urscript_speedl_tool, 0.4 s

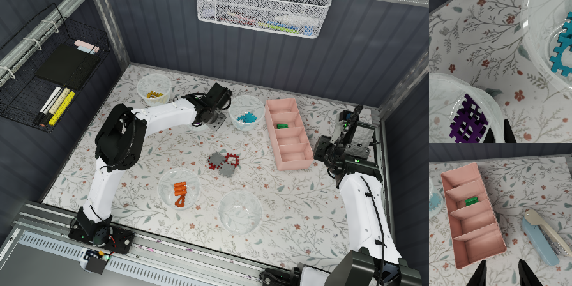R 333 672 410, 13 70 70, 97 7 -25, 35. L -11 793 609, 11 82 57, 80 27 -54, 8. Camera 864, 0 85 53, 100 0 0

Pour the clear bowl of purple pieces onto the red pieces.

speedl(in_tool([0.000, 0.000, 0.000, 0.00, 0.00, 0.00]), a=5) # right
rq_move(158) # right
speedl(in_tool([0.035, -0.016, -0.051, 0.00, 0.01, 0.00]), a=5) # left
rq_move(240) # left
